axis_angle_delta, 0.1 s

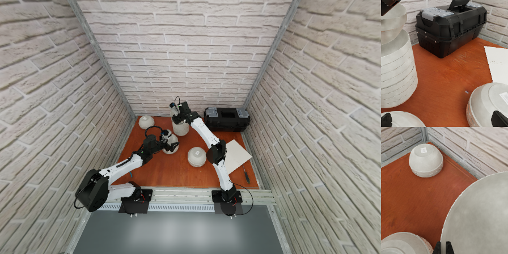R 485 82 271, 52 63 -58, 76 -65 -2, 4. L 323 68 213, 63 -73 -27, -74 -67 8, 93. Camera -112 -50 877, 64 0 -77, 1 -100 1

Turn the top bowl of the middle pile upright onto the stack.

right position: 0.4 -0.1 -4.9; rotation: -0.59 0.74 -0.34 7.4; gripper: 0.0
left position: -5.3 -3.8 -6.5; rotation: 0.78 0.55 -0.31 24.5
